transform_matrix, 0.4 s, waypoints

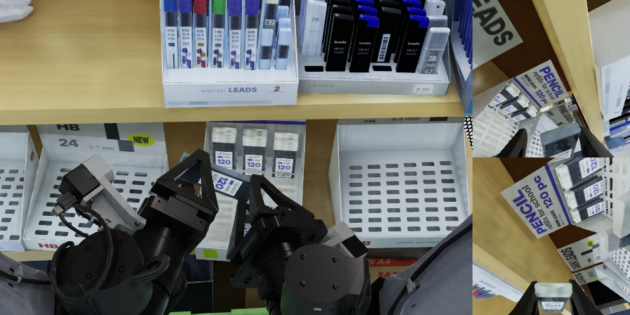R 186 -21 169, 97 26 -1, -12 41 -90, 32. L 197 50 195, 95 -29 6, -17 -38 91, 53. Camera -251 9 717, 67 -1 -74, -1 -100 1
right matrix: 0.228 -0.123 0.966 0.186 -0.873 0.412 0.259 -0.021 -0.430 -0.903 -0.013 0.169; gripper: 0.032
left matrix: 0.245 -0.172 0.954 0.197 0.879 -0.376 -0.293 0.050 0.409 0.911 0.059 0.195; gripper: 0.053

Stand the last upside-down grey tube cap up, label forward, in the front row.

right matrix: 0.227 -0.126 0.966 0.186 -0.880 0.398 0.259 -0.021 -0.417 -0.909 -0.020 0.166; gripper: 0.028
left matrix: 0.242 -0.169 0.955 0.176 0.874 -0.390 -0.290 0.062 0.421 0.905 0.053 0.194; gripper: 0.054
